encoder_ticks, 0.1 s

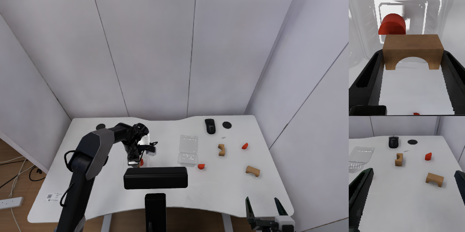R joints -1 0 -2 -1 0 0, 130 -335 241, 100 -2 -9, -2 -100 -2, 92. L joints -27 132 -101 52 3 59, 365 152 72, 0 0 -100, -100 -8 0, 59. Camera -46 -36 891, 66 0 -75, 0 -100 0
2035,2048,2028,2038,2048,2049,92,1744,3553,902,2641,2078,2717,59

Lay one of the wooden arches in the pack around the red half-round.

2035,2048,2028,2038,2048,2049,92,1738,3585,828,2691,2079,2712,53
